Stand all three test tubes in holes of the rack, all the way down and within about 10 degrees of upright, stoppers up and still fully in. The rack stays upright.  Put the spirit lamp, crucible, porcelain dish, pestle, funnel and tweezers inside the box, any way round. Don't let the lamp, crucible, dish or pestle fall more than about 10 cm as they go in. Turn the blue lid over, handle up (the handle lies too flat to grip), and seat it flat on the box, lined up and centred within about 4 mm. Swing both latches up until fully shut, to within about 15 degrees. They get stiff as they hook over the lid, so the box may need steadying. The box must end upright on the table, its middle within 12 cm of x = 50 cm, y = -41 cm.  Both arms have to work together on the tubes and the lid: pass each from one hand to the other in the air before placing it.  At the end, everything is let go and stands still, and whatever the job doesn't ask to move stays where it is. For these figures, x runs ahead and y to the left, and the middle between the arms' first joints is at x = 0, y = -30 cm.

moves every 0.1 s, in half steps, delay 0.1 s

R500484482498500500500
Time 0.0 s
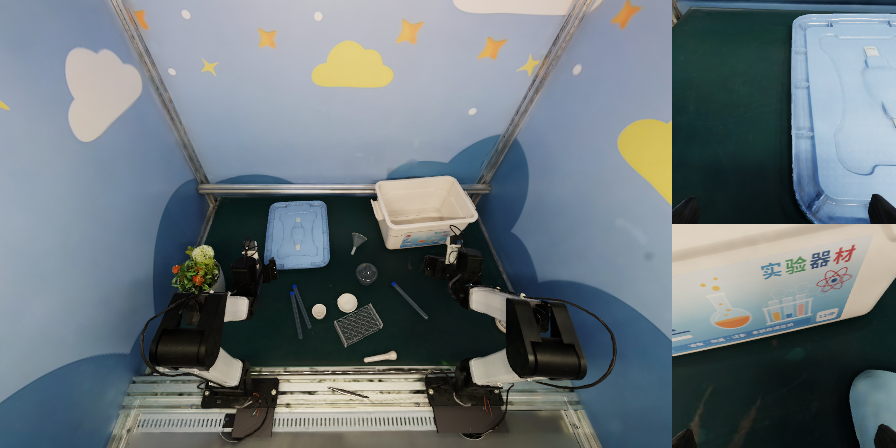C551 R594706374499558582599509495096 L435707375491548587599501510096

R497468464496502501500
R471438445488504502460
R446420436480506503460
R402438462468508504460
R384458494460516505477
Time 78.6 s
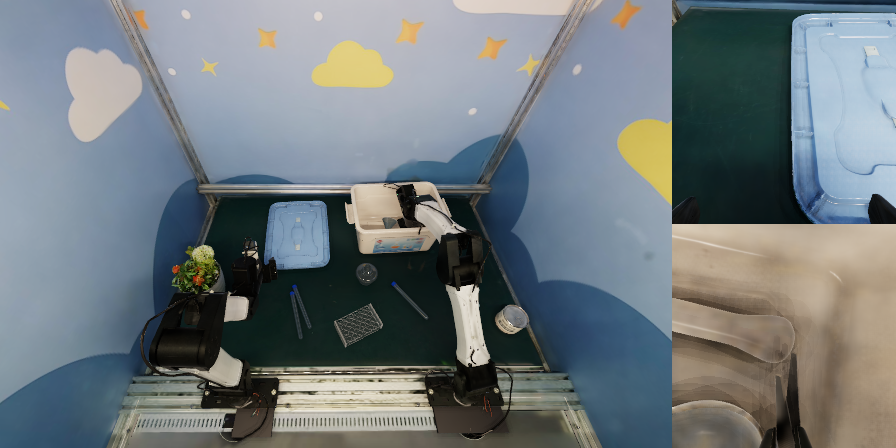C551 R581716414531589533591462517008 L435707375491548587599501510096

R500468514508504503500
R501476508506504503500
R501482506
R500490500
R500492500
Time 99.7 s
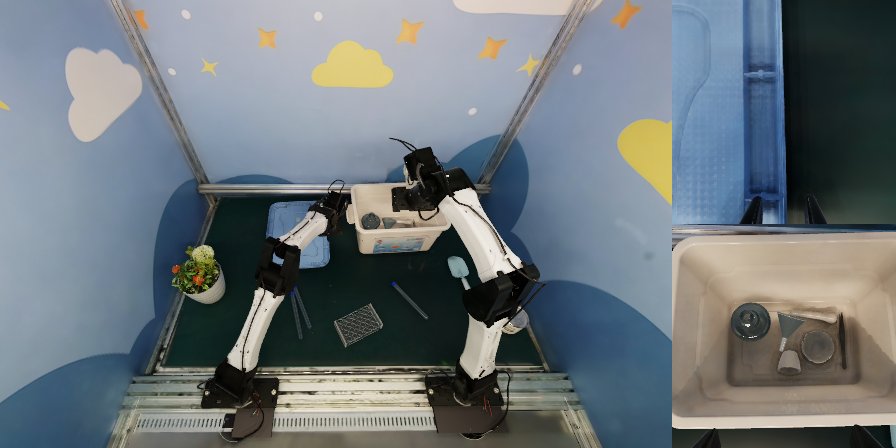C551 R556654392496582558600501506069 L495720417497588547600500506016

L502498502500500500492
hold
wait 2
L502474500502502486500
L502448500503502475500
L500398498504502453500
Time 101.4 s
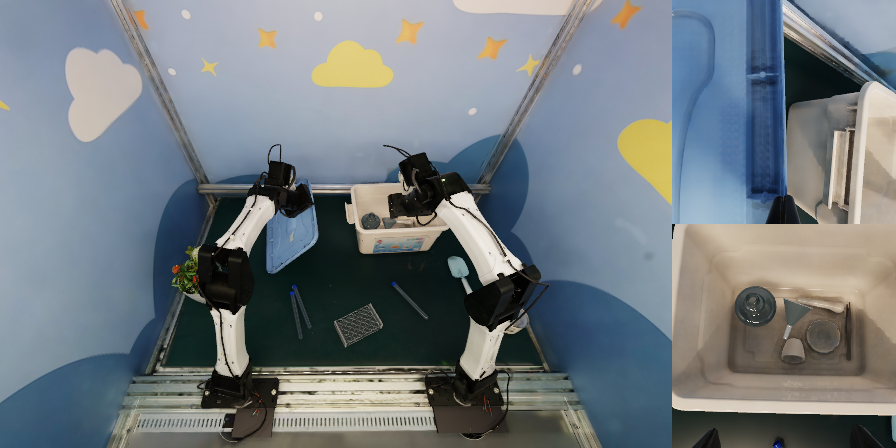C551 R552656385494584555599498514069 L482672407550568554571433519000

R423428367514446486500 L471334383545448424500
R428446364510446483500 L472348377553440429500
R433458365505448479500 L474358376558434432500
R437464367505448477500 L482374373565430437500
R441464366505450475500 L481388369565426437500
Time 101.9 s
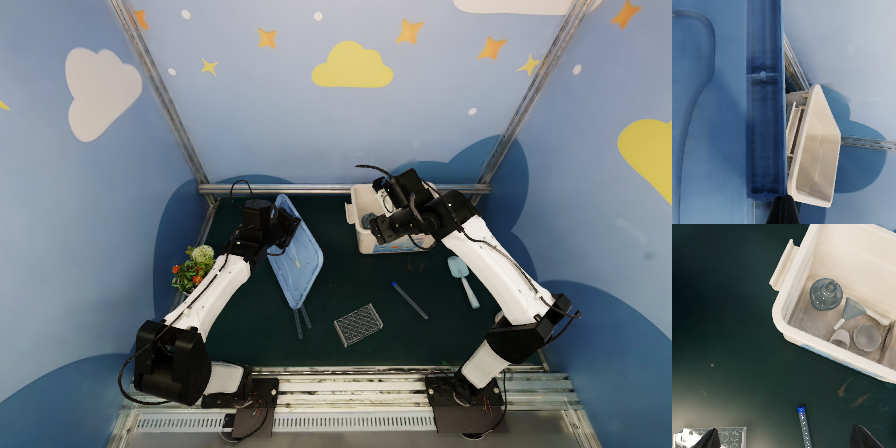C551 R533645359478580555587491549069 L476660378544544578537411529000

R437458369507448477500 L474408374565422441500
R434452375510448481500 L465420379563418444500
R425468401510450481490 L456428405556422449500
R414494426509450477490 L446436422551428453500
R415522462507458475494 L439440447541438459500
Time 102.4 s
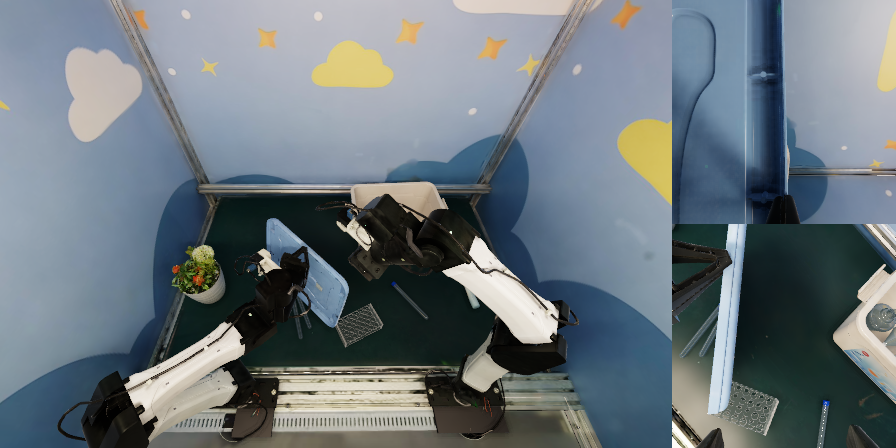C551 R515637334464580548562482577063 L481656351520512597515402509000

R421534484507464477500 L446450458533452462500
R447524495506474483500 L454454472526464464500
R461508497507480491500 L465462478521476471500
R477494495506488497500 L474470483515486478500
R487490494504492499500 L482480488512494484500
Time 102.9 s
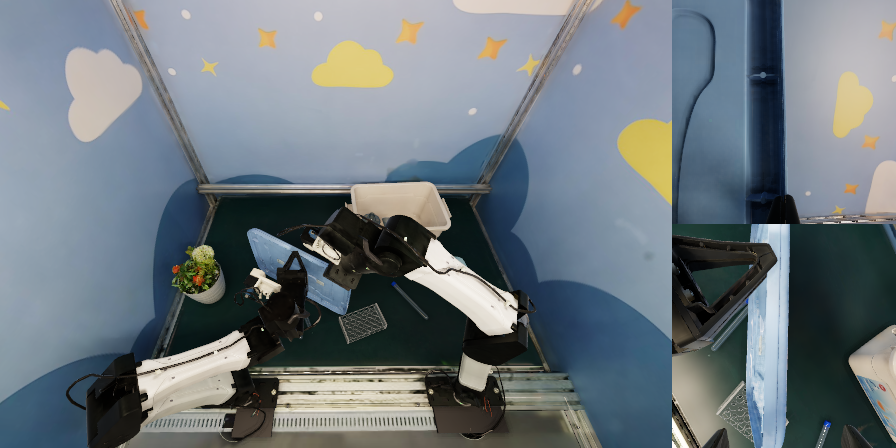C551 R502643331465584543544474586060 L476651346496497600502400497001

R491492495504494499500 L489486491509498489500
R493494495 L493490493507502491500
R493496495 L497492492507502493500
R493496495 L499492492507504493500
R494496497 L499492494505504493500
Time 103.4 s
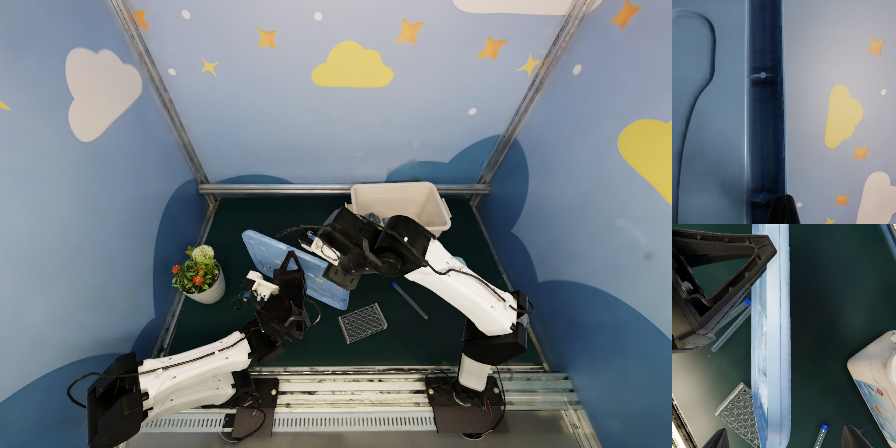C551 R502642331464583543542473587060 L474650345493494600499400494001

L499490496503502494500
L499490496503502496500
R504502499 L500492498
R504502499 L500496498
hold
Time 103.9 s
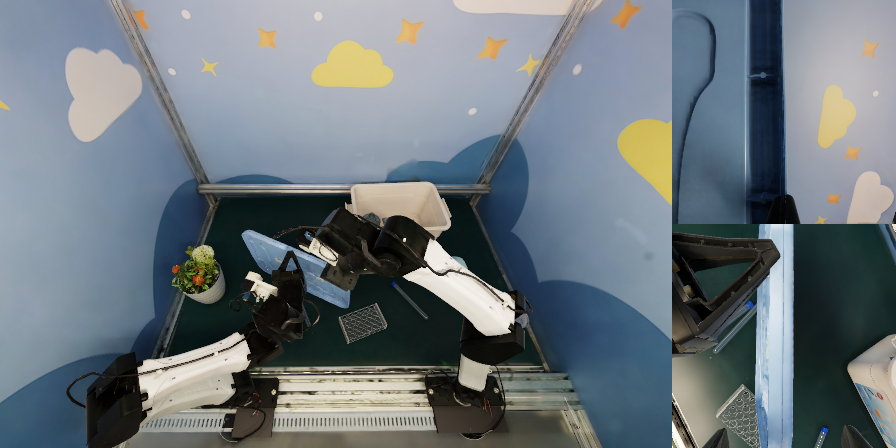C551 R501642331464583543541473587060 L474649344493492599496400492001

hold
L502504502
L502502502
L504502501
L504502499
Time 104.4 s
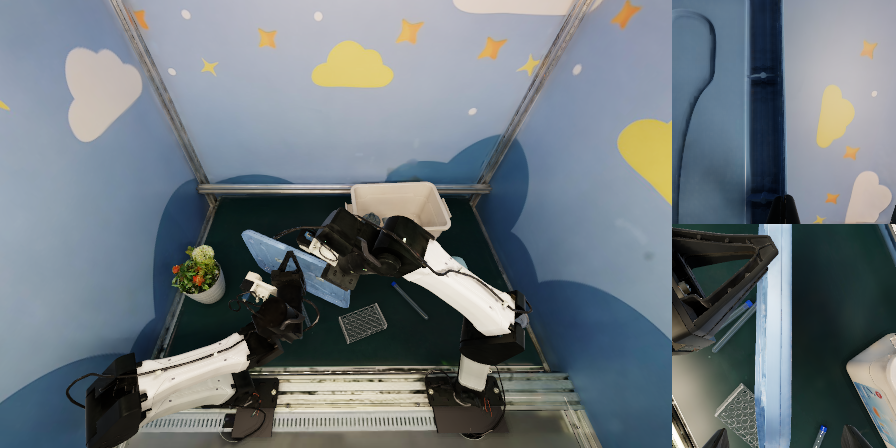C551 R501642331464583543541472587060 L474649344493492599495400492001

hold
hold
R491516507500502500488
R482532516500504500488
R471552526500506500493
R462558535500506502500
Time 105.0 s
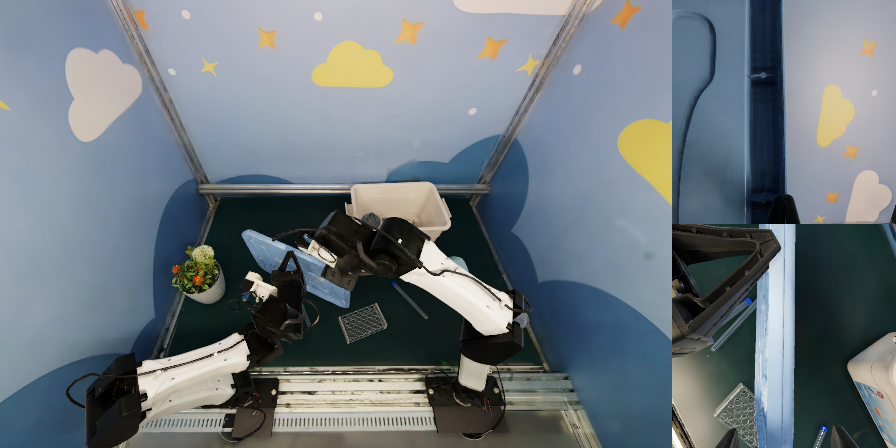C551 R500645331466584543540472587048 L474649344493492599496400492001

R461554539503506506500
R461552543503506508500
R469542540503504508500
R474530536503504508500
R481516527503502506500
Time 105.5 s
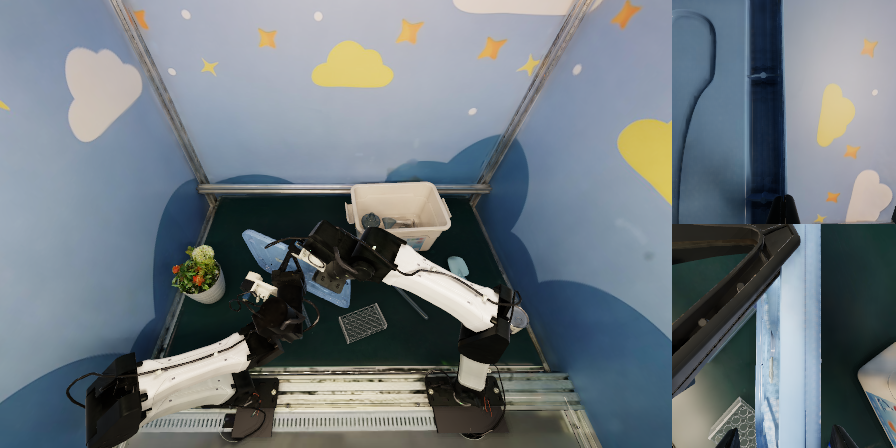C551 R495656335467584543541472587048 L474649344494492599496400492001

R486508518
R492508513
R496508513
R495506511
R497506510
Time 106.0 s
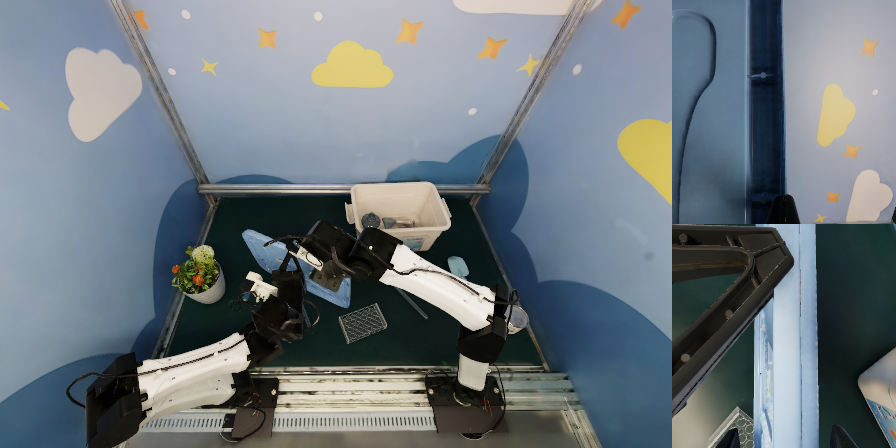C551 R493656337466583544542472586048 L474649344494492599496400492001

R497508508
R499508506
R498506502
hold
hold
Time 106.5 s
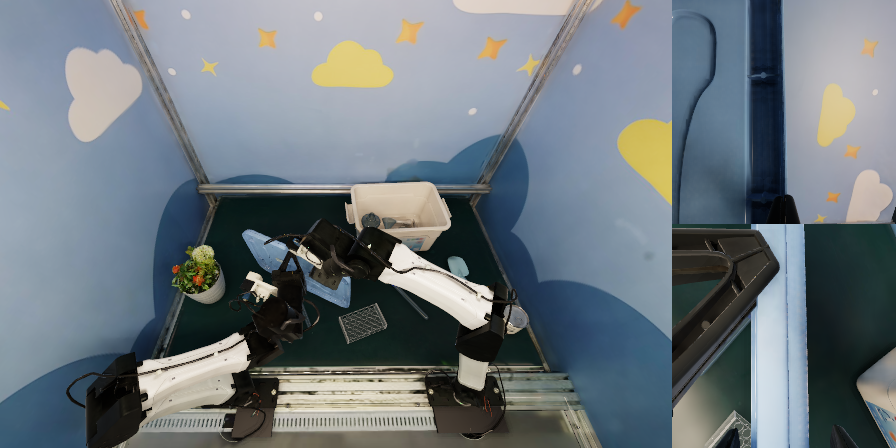C551 R493657338466583545543471586048 L474649344494492599496400492001

hold
R500500498500500502460
R500500498500500502460
R500498498498500502471
R501496496498500502485
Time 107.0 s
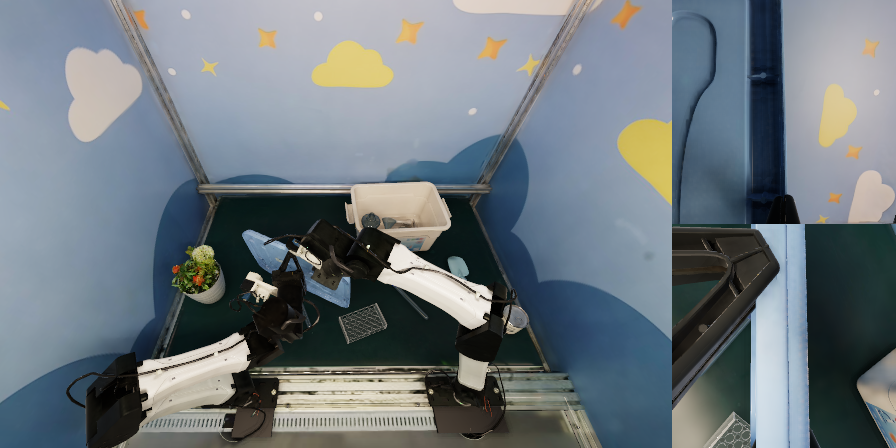C551 R493658339466583545543471586015 L474649344493492599497400492001

R501496496498500502486
R501496496498500502486
R501496496 L500498500500502498518
R501496496 L500498500500502498518
R502494498 L500498500500502498513
R500488500
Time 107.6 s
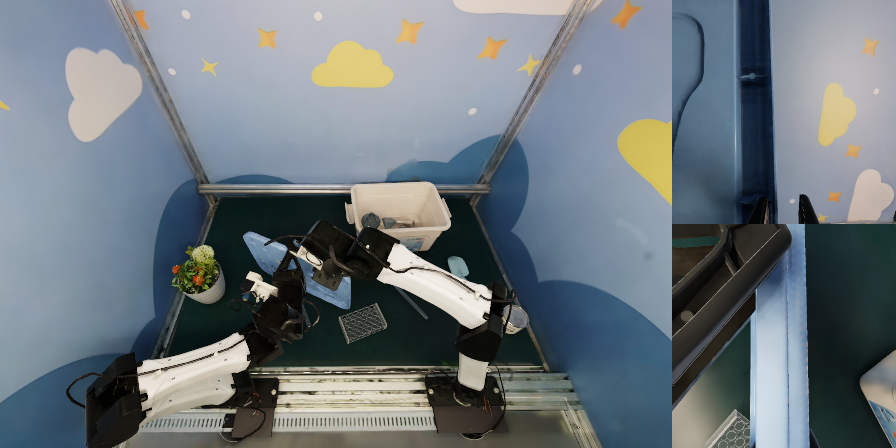C551 R493659338467584543542472586015 L474649344494492600496400492017

R500486502
R498488502
R500488502 L500502488497508510500
R500488502 L503502475493516521500
R500488502 L499506458489528540500
